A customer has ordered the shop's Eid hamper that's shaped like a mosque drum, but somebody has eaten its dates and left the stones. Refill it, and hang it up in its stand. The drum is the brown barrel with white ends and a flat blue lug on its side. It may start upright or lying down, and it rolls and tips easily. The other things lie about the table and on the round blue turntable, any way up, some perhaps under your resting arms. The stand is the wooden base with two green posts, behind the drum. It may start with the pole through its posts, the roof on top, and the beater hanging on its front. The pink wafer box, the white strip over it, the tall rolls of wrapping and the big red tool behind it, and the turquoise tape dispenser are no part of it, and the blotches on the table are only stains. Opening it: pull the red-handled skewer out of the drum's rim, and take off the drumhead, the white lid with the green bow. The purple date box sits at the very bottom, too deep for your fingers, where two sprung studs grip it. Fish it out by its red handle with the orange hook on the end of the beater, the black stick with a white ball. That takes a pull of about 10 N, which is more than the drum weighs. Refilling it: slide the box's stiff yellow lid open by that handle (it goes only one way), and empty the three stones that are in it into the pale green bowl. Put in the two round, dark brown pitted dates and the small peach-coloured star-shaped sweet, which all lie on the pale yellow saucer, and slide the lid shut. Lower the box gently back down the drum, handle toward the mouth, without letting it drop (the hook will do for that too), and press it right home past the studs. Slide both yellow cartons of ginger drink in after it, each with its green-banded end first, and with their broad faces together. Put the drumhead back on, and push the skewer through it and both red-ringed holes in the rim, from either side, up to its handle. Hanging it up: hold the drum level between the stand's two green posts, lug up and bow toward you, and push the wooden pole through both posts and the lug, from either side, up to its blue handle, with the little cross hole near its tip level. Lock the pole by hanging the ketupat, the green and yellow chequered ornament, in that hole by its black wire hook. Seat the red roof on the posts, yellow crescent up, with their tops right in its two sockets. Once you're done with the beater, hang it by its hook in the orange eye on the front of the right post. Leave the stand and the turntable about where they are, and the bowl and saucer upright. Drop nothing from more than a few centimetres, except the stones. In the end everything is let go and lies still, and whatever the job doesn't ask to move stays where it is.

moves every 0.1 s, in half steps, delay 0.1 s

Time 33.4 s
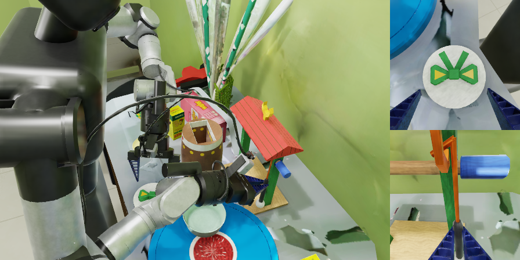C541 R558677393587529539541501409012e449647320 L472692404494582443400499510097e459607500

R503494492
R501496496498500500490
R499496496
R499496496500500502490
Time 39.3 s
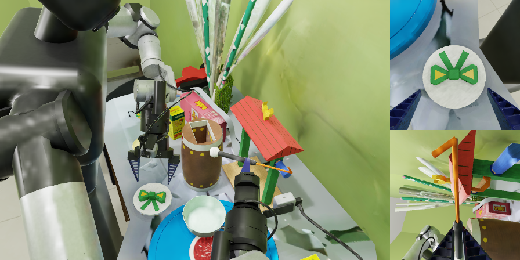C541 R540643384523496597515599501012e475617287 L472692404494582443400499510097e459607500

R484440534508484511490e505520519
R490448527504488511490e505518517
R491460519503490509490e504514515
R496468514501494504490e504512513
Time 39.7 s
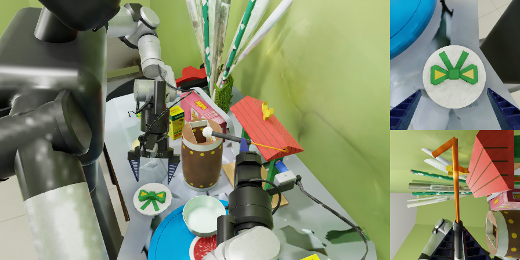C541 R536632392512493599504600506012e476621291 L472692404494582443400499510097e459607500

R499482508499496504490e503508509
R499490504e501502504
R502496502
R502496500
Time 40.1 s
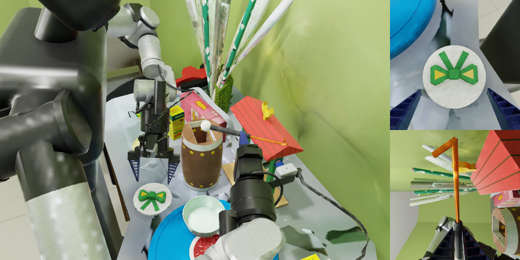C541 R535628393508493599501600507012e476622292 L472692404494582443400499510097e459607500

hold
hold
L502452500491506491460
L506404499485514479460
L509382495482516475463
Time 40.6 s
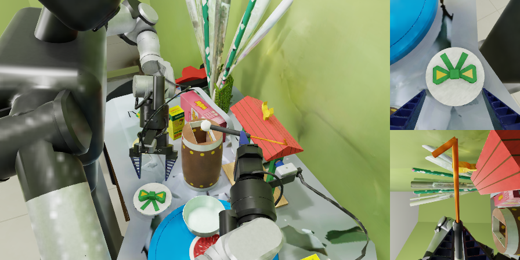C541 R535628393508493599501600507012e476622292 L472689404495581442401502511083e458605502

L505382493480516474483
L505386495482516475494
L507386495482516475500
L505432497488510484500
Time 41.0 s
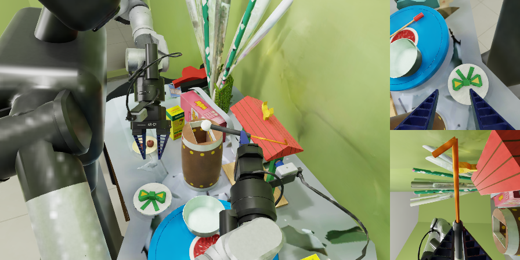C541 R535628393508493599501600507012e476622292 L473662404502572430406524522047e451588509

L502480500
hold
hold
L509498497500498500500e504500499
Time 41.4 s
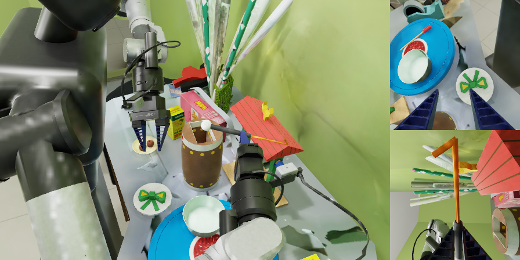C541 R535628393509493599501600507012e476622292 L474657404503569428407529524047e449583511

L535494495495492495500e504500499
L570488495490486486500e502502500
L595482499485478479500e500502500
L609470499479476476500e500502500
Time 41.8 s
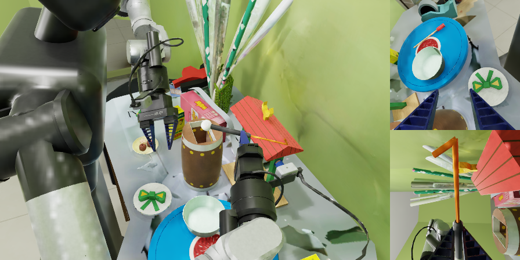C541 R535628393509493599501600507012e476622292 L484654403514564425408537515047e449582511

L611460503476478474500e500500500
L610450507474482472500e500500500
L591444511474490474500e500500500
L571444511474496474500e500500500
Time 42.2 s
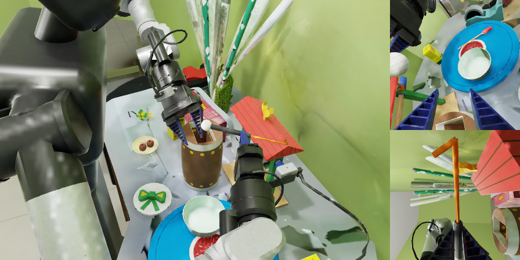C541 R535628393509493599501600507012e476622292 L505646403534547419415553495047e449583511

L549448512475502476500e498502500
L524458512480510483500e498502500
L504472513486514488500e498502500
L494482513489516490500e498500500
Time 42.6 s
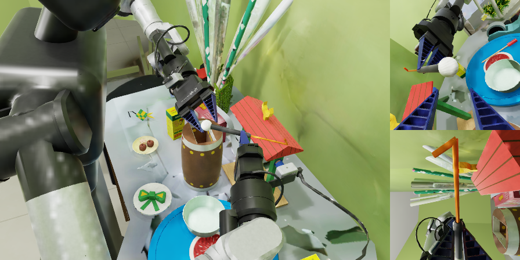C541 R535628393509493599501600507012e476622292 L515633404537524410426566487047e449583511

L486492512493516495500e500502500
L486500510494512497500e500502500
L491502507498508498500e500500500
L496504501e500500500
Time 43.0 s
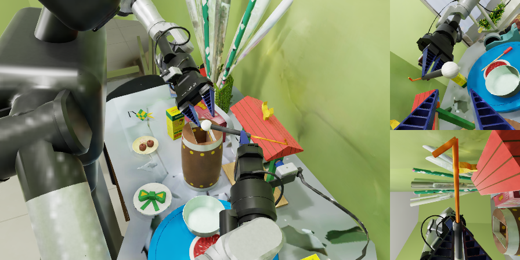C541 R535628393509493599501600507012e476622292 L512631406529517406427568490047e449583511

hold
hold
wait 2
L502498498499502496500e502506498
L513490496497508483500e511514496
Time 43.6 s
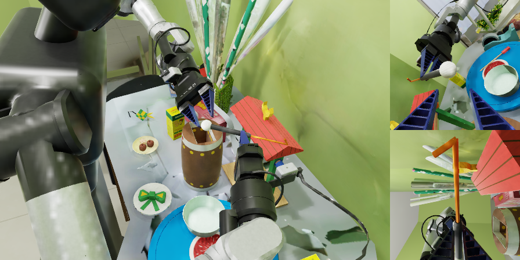C541 R535628393509493599501600507012e476622292 L512631406527517405428569492047e449583510

L521482493495516469500e524524490
L529478495495522457500e535534483
L529478497494526448500e540540476
L527484498494528446500e543544470
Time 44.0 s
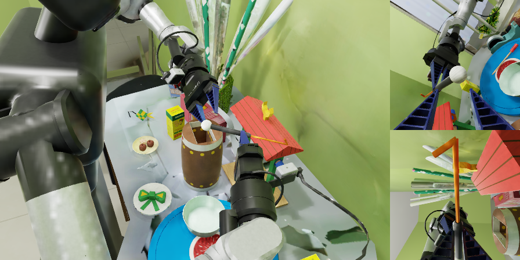C541 R535628393509493599501600507012e476622292 L516627405517508402448585498047e455589507

L518492501494530446500e544546465
L513500506494528450500e542546462
L508510511495524457500e536540463
L502514512497520467500e527534468
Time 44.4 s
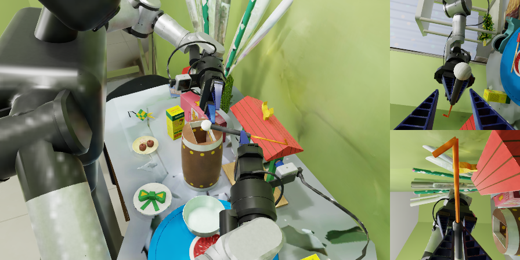C541 R535628393509493599501600507012e476622292 L518625404495501400484599501047e463597500

L500514510498514477500e520526475
L501508506498508486500e511516483
L501506504e503506494
hold
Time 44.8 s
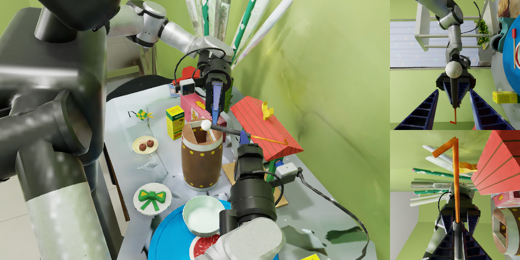C541 R535628393509493599501600507012e476622292 L518628406486501401499600501047e467602496

hold
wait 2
L497502491
L495502483
L495502483498498500500
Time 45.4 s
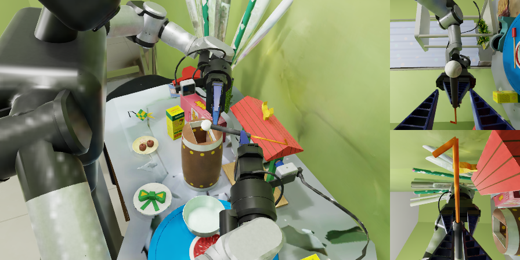C541 R535628393509493599501600507012e476622292 L518628406486501401500600501047e468602495

L494502485
L496500485
L498498488
L498498489
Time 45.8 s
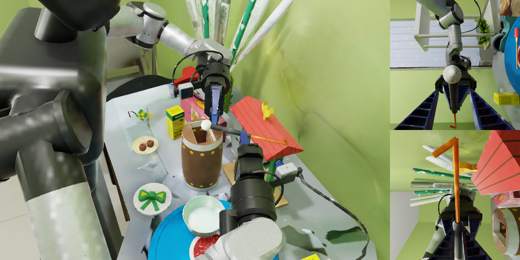C541 R535628393509493599501600507012e476622292 L517628402487500401500600500047e467603495

L497500493
L497500491
L499500492
L497500491
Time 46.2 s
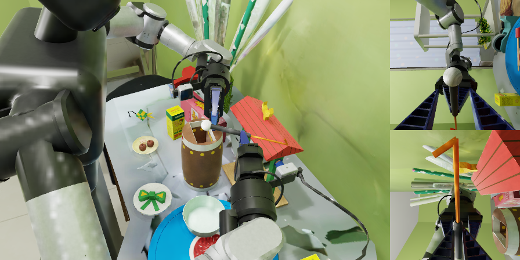C541 R535628393509493599501600507012e476622292 L517628401487500401500600500047e467603495

L499500492
L497500491
L497502491
L499502496
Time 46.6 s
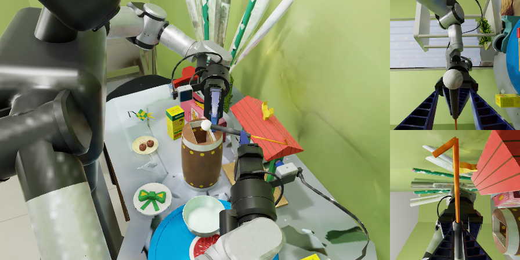C541 R535628393509493599501600507012e476622292 L517628399487500401500600500047e468604495

L499502496
L499500494
L499500492
L497500491
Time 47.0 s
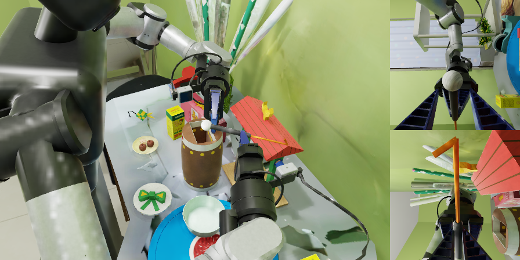C541 R535628393509493599501600507012e476622292 L517628398487500401500600500047e468604495

L497500491
L497500493
L499500494
L499502494
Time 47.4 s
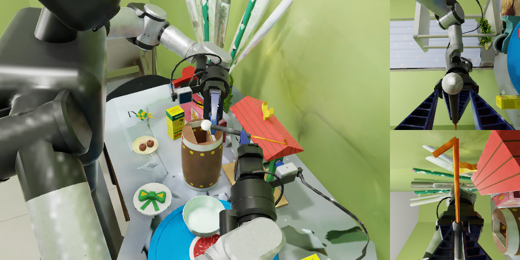C541 R535628393509493599501600507012e476622292 L516628397487500401500600500047e468604495

L499500496500500500460
L498500498500500500460
L500500500502500500469
L500502500502500500488
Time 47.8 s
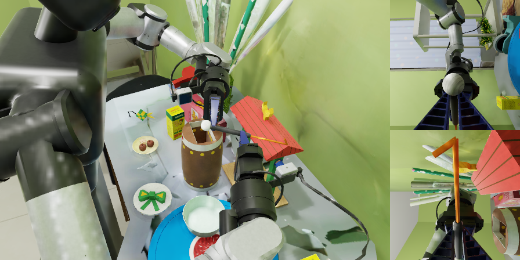C541 R535628393508493599501600507012e476622292 L516628396487500401499600500013e468604494

L500502500500500500488
L500502500500500500488
L498502502
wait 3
R500500500500500500540
R500500500500500500540
R500502500500500500540
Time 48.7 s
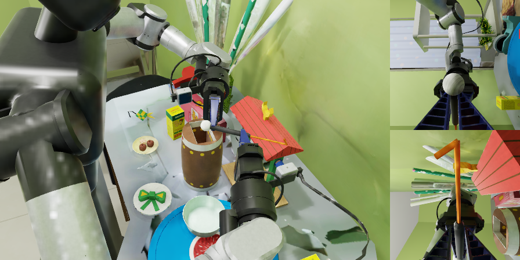C541 R535627393509493599501600507020e476622292 L516628396487500401499600500013e468604494

R500502500500500500540
R500502500500500500538
R500502500500500498524
R500502500500500498508
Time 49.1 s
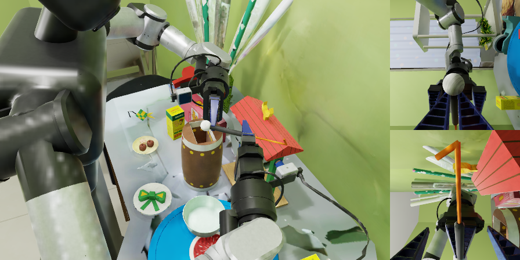C541 R535627393509493599501600507088e476622292 L516628396487500401499600500013e468604495

hold
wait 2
R497496491
R497492483
R497490481
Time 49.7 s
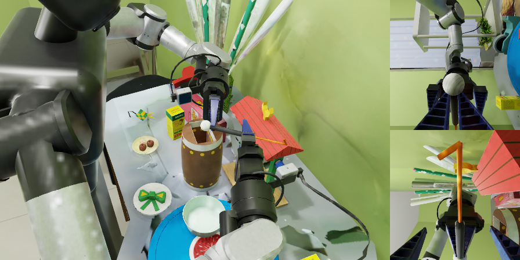C541 R535627393509493599501600507092e476622292 L516628396487500401499600500013e468604495

R497490483
R499490484
R498492486
R498496489
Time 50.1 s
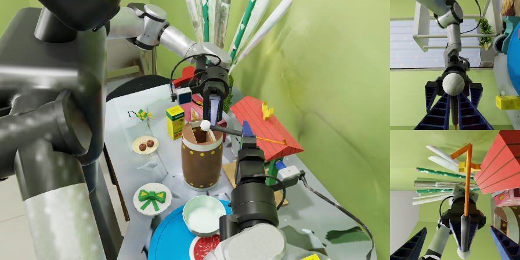C541 R535625389509493599502600507092e475621290 L516628396487500401499600500013e468604495

R498496489
R498494489
R498494489
R497496491
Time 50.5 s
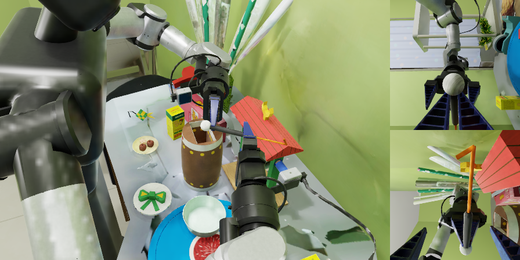C541 R535624387509493599502600507092e474620289 L516628396487500401499600500013e468604495

R497496491
R497494491
R497494491
R497496491
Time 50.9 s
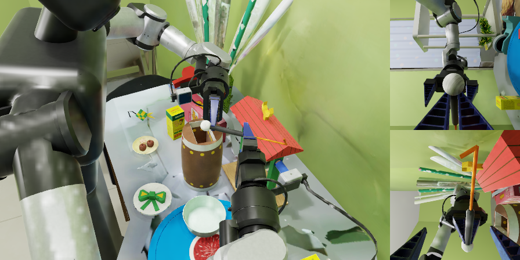C541 R535623385509493599502600507092e474619288 L516628396487500401499600500013e468604495

R497496491
R500496490
R500494490
R500496490
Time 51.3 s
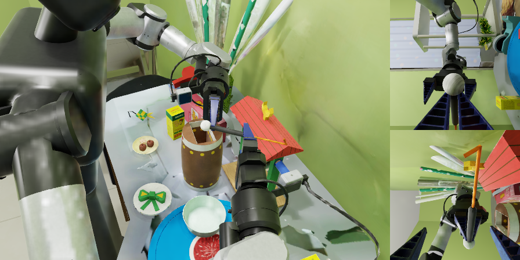C541 R534622383509493599502600507092e473618287 L516628396487500401499600500013e468604495

R499498494
hold
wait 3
L494468523502496514490
L488436549501492531490
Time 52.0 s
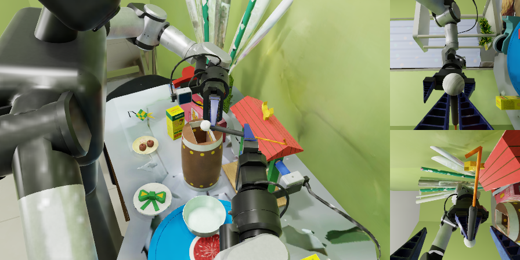C541 R534622382509493599502600507092e473618287 L516627397488500401497600500013e467603496

L485424556501490535490
L482428552503490533490
L485440542503490533490
L488450535501490533490
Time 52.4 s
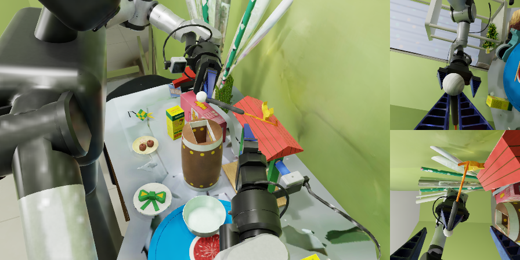C541 R534622382509493599501600507092e473618287 L513614407495500400474597501013e459592505

L491464529501488535490
L492474525503488535490
L493480519503490535490
L496482515501490535490
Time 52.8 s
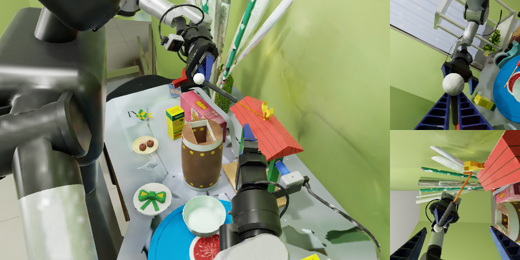C541 R534622382509493599501600507092e473618287 L511606415504501400448585499013e450581510

L496488514501490535490
L496492512503490535490
L496494510503488535490
L497496508501490533490
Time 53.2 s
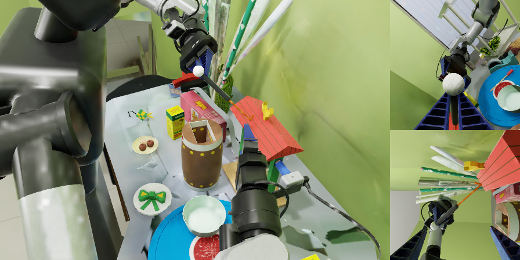C541 R534622382509493599501600507092e473618287 L510603418511504401428569495013e444575512

L497498504501494520490
L501498504501492520490
L501500506502490529490
L499500504501494520490
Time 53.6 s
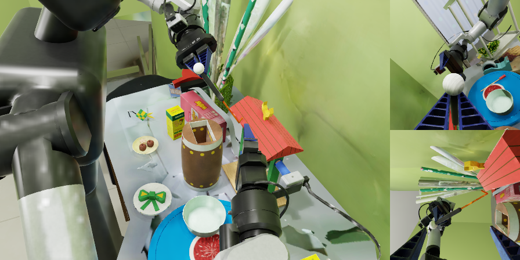C541 R534622382509493599501600507092e473618287 L510603419515507401418556491013e441571512

L497500504501496518490
L499500506502492525490
L501500506501492520490
L499500504501494520490
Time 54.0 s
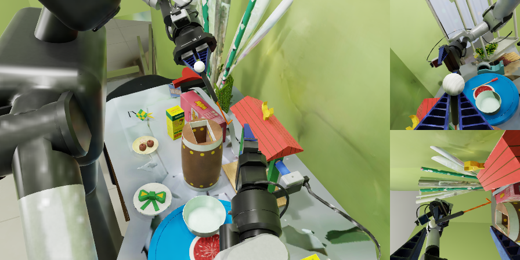C541 R534622382509493599501600507092e473618287 L510602420519511402409540487013e439568512

L499500506502492527490
L499498504501494520490
L499500504501494520490
L499502506502492527490
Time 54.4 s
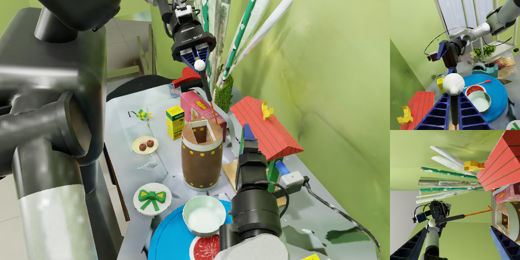C541 R534622382509493599501600507092e473618287 L509602421521514403405526483013e437566512

L499500506502492523490
L501500506503492521490
L501500506502492525490
L499498504501494520490
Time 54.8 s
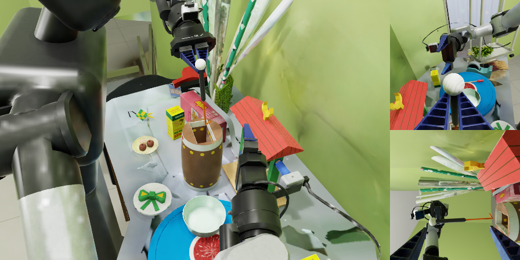C541 R534622382509493599501600507092e473618287 L509602422524521405403506477013e435564512

L500498502500496510490
hold
hold
hold
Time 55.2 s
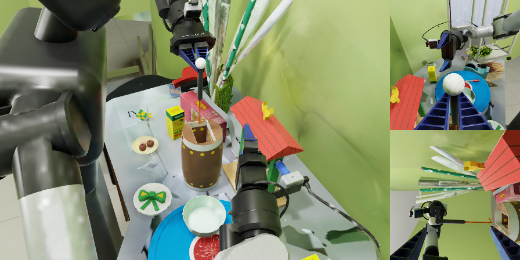C541 R534622382509493599501600507092e473618287 L509602422524523406403499475013e434563512

hold
R500500500495504455500
R500500500492508408500
R500496500493508394500
R500496500493508394500
R500496500495504441500
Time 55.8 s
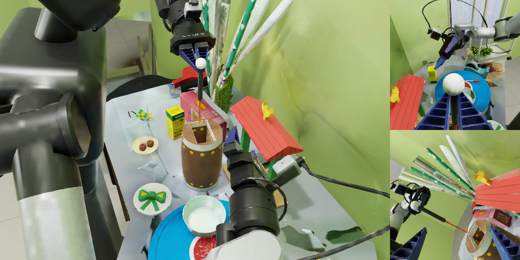C541 R534622382509493599554584501092e471621288 L509602422524523406403499475013e434563512

R500496500500502488500
hold
hold
R496506512496496497500e508500503
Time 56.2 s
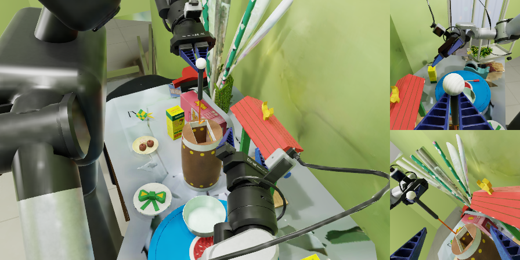C541 R534622382509493599574568498092e469623289 L509602423524523406403499475013e434563512

R485518542489490492500e523496510
R467534578479480482500e544492517
R449548603468470473500e561486526
R438558610464464462500e572478532
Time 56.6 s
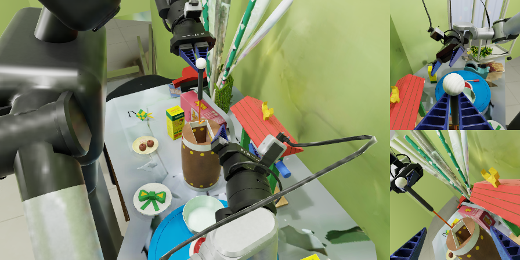C541 R531626390502501600578563498092e473622291 L509602423524523406403499475013e434563512

R433564605461462453500e576470534
R437566589462462447500e575462536
R444562572466462444500e571458538
R457558552470466445500e561456536
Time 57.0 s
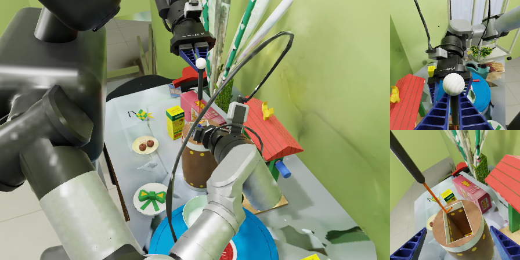C541 R519640411482532593594535506092e489617298 L509602423524523406403499475013e434563512

R468546535475470452500e550458530
R480532523482478463500e537466524
R490518513491486478500e520478513
R495506503497494491500e507490505
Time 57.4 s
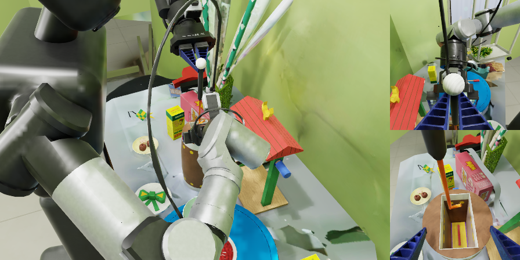C541 R512650420479556580597502523092e499608304 L509602423524523406403499475013e434563512

hold
hold
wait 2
L500512500500496500490
L500524500498492500490
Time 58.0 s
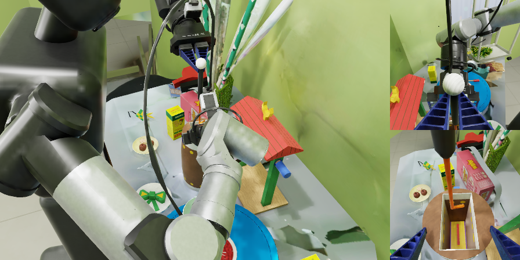C541 R512651420480557580597500525092e500607305 L509602422525523406403500474013e434563512

L496532499498492502490
L496526499500494502490
L496524499500492502490
L498526500498490502490
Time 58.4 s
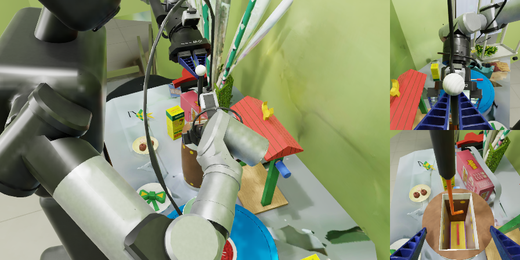C541 R512651420480557580597500525092e500607305 L509607422530522407405500469013e432563512

L496530499498490502490
L496524499500492502490
L496524499499492504490
L498528500498492502490
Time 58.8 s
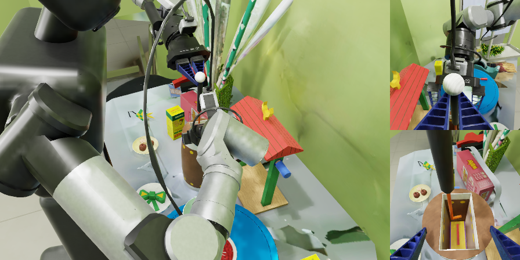C541 R512651420480557580597500525092e500607305 L509612422536522409407499463013e431564513

L496532499498492502490
L496526497499494504490
L496524497499492504490
L496526497498490502490
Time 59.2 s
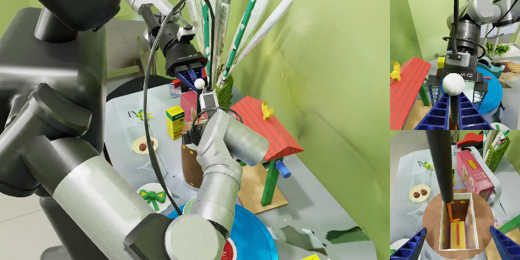C541 R512651420480557580597500525092e500607305 L509618422541522412410499457013e431565513

L494530497498492502490
L496524497498494502490
L496524497498494502490
L496526497500492502490
